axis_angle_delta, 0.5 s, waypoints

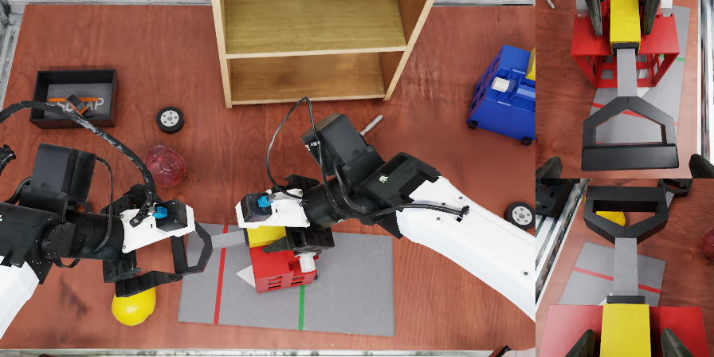R 225 19 148, -12 70 -70, 98 18 1, 50. L 201 158 168, 11 -65 -75, -99 -16 -1, 94. Camera 22 22 855, 37 0 -93, 0 -100 0

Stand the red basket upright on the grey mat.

right position: 0.5 -7.6 5.6; rotation: -0.70 0.55 -0.45 1.0; gripper: 5.1
left position: 0.5 -3.6 4.5; rotation: 0.97 0.24 -0.01 4.7; gripper: 9.4
